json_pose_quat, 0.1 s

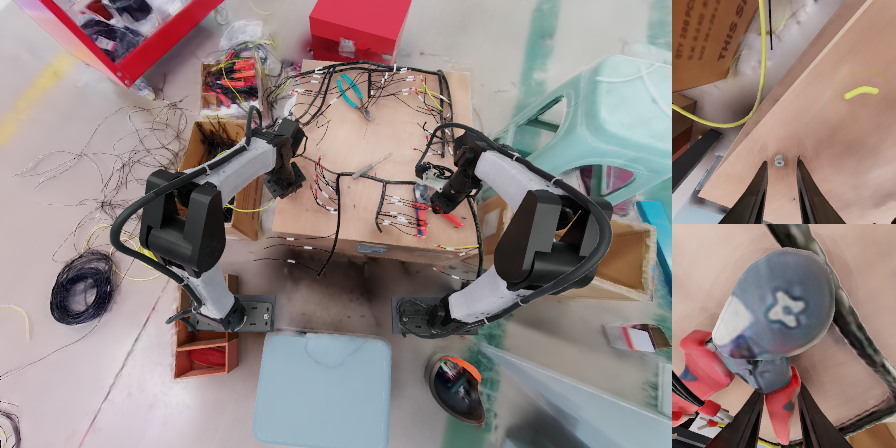R 310 -302 313, -8 1 -100, 69 -72 -6, 30. L 350 141 315, 1 0 -100, 57 -82 0, 24. Camera 54 -1 1011, 28 0 -96, 1 -100 0
{"right": {"position": [0.310, -0.302, 0.313], "rotation": [0.016, -0.927, -0.372, 0.034], "gripper": 0.030}, "left": {"position": [0.350, 0.141, 0.315], "rotation": [0.001, 0.954, 0.300, 0.005], "gripper": 0.024}}

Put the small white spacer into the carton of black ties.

{"right": {"position": [0.324, -0.333, 0.344], "rotation": [0.002, -0.926, -0.377, 0.007], "gripper": 0.000}, "left": {"position": [0.344, 0.146, 0.307], "rotation": [-0.003, 0.954, 0.300, 0.000]}}
